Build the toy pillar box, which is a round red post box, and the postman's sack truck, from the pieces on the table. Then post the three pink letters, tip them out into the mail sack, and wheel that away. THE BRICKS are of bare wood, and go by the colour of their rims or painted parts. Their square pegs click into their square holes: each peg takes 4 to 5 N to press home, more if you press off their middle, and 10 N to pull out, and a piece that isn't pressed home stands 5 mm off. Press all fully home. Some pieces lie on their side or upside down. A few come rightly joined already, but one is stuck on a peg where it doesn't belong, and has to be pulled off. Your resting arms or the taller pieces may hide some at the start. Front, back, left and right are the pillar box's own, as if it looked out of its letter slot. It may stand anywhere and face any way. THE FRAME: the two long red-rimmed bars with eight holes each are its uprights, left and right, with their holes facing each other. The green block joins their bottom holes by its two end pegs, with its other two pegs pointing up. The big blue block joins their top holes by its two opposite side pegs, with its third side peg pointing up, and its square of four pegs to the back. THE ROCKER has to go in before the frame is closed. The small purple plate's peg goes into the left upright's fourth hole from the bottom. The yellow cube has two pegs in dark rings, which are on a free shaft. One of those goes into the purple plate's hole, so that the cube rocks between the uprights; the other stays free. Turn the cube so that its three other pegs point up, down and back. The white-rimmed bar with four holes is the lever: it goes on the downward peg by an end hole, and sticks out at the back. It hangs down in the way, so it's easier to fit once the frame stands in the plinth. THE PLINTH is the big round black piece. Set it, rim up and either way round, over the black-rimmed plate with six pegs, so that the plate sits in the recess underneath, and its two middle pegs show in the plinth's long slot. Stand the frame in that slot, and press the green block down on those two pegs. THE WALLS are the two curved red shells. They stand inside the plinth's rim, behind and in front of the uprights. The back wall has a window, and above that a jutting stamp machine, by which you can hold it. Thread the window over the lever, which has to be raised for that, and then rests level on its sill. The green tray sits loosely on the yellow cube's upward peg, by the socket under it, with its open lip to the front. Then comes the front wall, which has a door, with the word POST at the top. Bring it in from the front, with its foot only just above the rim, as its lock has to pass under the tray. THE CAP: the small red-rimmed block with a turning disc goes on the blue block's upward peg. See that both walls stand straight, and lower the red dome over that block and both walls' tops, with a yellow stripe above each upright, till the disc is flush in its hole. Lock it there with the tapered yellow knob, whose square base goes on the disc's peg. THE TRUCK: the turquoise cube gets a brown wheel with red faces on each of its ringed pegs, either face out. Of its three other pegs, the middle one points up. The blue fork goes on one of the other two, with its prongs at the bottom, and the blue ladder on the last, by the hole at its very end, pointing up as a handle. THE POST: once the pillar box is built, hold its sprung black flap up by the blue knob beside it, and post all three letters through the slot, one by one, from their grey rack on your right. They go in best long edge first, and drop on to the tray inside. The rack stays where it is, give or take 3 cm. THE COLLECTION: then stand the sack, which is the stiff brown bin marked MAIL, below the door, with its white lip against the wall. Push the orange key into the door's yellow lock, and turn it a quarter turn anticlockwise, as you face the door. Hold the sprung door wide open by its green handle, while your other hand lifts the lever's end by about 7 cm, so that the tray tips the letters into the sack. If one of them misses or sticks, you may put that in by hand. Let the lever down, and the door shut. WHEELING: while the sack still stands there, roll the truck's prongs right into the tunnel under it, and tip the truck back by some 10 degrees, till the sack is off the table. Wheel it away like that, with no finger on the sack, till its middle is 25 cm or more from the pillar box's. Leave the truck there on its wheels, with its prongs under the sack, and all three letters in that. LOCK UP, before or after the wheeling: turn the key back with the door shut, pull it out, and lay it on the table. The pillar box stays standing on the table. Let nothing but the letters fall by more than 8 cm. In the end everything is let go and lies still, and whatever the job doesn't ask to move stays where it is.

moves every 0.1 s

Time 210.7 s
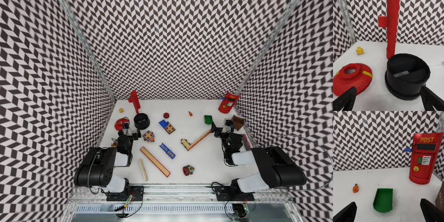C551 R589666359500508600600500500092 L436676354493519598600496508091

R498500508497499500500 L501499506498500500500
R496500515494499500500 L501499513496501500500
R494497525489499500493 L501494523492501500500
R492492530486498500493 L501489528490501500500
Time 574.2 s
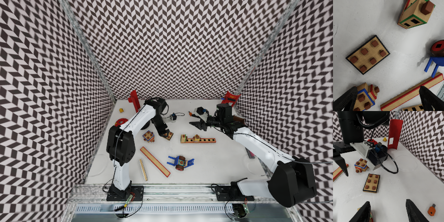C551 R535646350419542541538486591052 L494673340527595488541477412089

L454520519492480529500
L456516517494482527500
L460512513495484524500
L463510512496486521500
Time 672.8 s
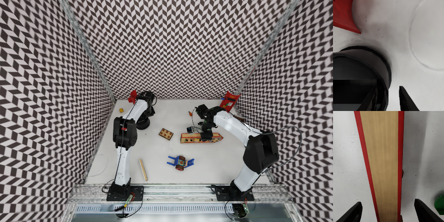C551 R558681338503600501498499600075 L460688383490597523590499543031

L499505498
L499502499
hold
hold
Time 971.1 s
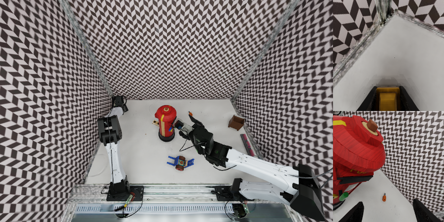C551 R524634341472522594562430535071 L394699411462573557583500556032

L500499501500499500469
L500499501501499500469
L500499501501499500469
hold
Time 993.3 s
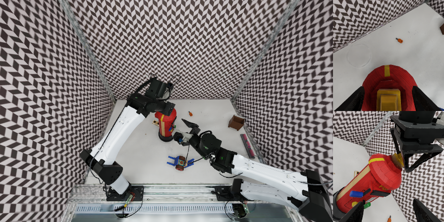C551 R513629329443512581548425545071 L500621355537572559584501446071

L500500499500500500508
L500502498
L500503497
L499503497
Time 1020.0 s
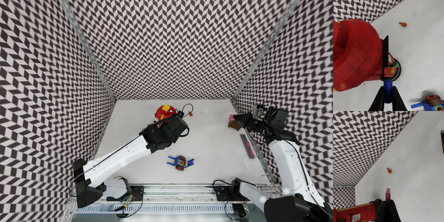C551 R595636348469552579562575475006 L505639330517569570585525454012

R434476505506501532495
R434496526508500522495
R432510535511502515495
R436509537514506512495
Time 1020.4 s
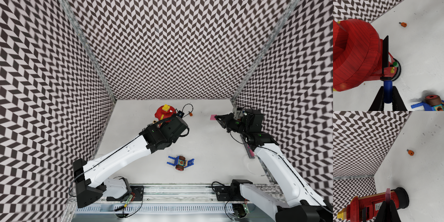C551 R568642350452545575545587477006 L505639330517569570585525454012

R437497526519508514495
R437486518522510517495
R444480506522510520495
R452476499520510522495
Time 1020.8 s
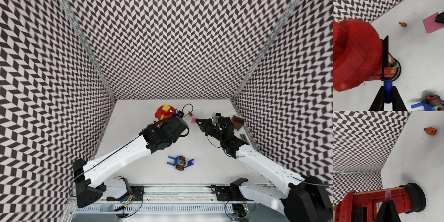C551 R545650351446534577537592484006 L505639330517569570585525454012

R466472494518510523495
R473471491515509523495
R481472490513508521495
R484474489511506519495
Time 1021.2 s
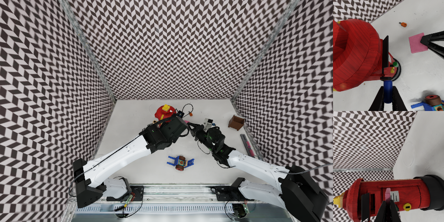C551 R530650344444517581518598493006 L505639330517569570585525454012

R489477490509506517495
R491480490507505516495
R493482493506505514495
R494483495505504512495
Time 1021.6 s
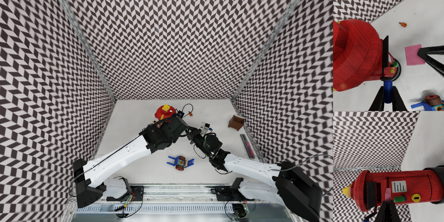C551 R525649340443508582508600495006 L505639330517569570585525454012

R495484501505504509495
R496485505505504506495
R496487507504503504495
R495485508504503504495
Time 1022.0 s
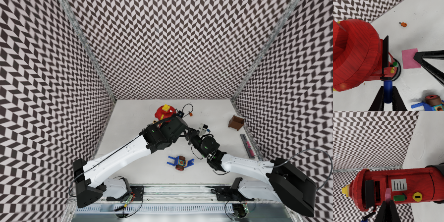C551 R523650339444506582504600495006 L505639330517569570585525454012

R495481508505502505495
R494478508505502505495
R495478507505502504495
R495479507505502504495
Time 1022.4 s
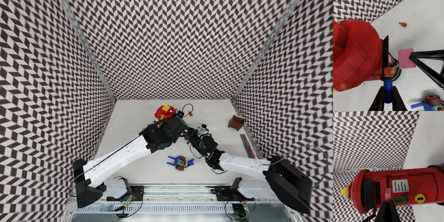C551 R521650340444506583503600495006 L505639330517569570585525454012

R497481506505502504495
R499484505504502503495
R500483504505502503495
R500482504505502503495
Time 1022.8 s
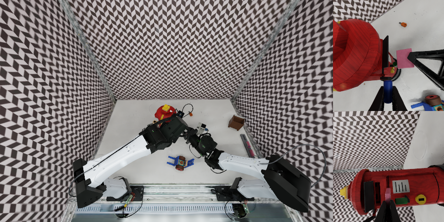C551 R520650341444505583503600495006 L505639330517569570585525454012

R500482504505502503495
R500482504504502503495
R500483504504502503495
R500483504504502503495
R500483504504502503495
R500483504504502503495
R500483504504502503495
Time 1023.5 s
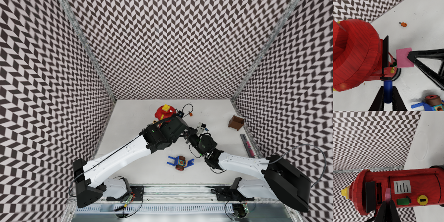C551 R520649341445504583502600496006 L505639330517569570585525454012

R500485503504501503495
R500489502503501502495
R500493501
R500495500
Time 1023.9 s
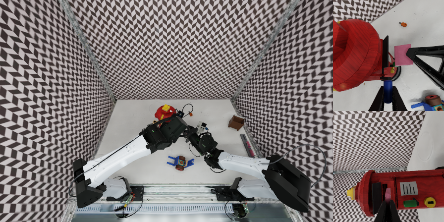C551 R520646342446502584500600498006 L505639330517569570585525454012

R500496500
R500497500
R500497500
R500497500
R500497500
R500497500
R500497500
R500497500
R500497500
R500498500
R500498500
R499498501
R499498501
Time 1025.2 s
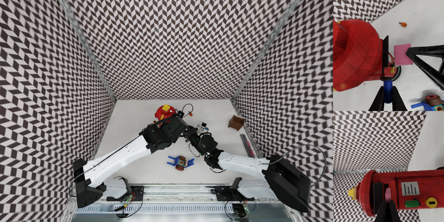C551 R520646342446501584500600499006 L505639330517569570585525454012

R497497502
R496497503502500500495
R495498504
R495501504
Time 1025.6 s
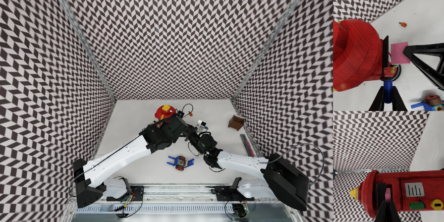C551 R519644343446499584499600500006 L505639330517569570585525454012

R496501503
R496501502
R496501502
R497502502
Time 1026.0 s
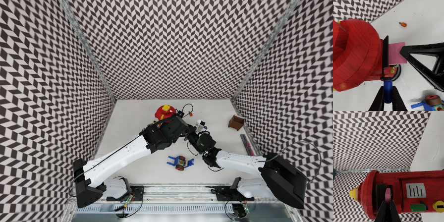C551 R518644343446499584498600500006 L505639330517569570585525454012

R498502501
R499502501
R499502501
R499502501
R499502501
R499502501
hold
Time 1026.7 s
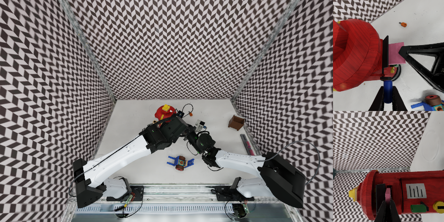C551 R518644344446499584499600501006 L505639330517569570585525454012

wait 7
R499500501
R498501501
R498501501500501499495
R498502500
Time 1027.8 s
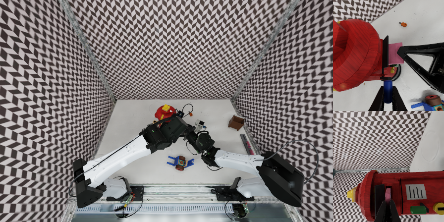C551 R517644344446499584500600501006 L505639330517569570585525454012

R498501500
hold
hold
hold
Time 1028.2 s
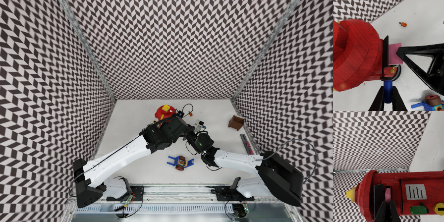C551 R517644344446499584500600501006 L505639330517569570585525454012

hold
R499500501
R497500502
R496501502499499500495
R496501502
R497502501
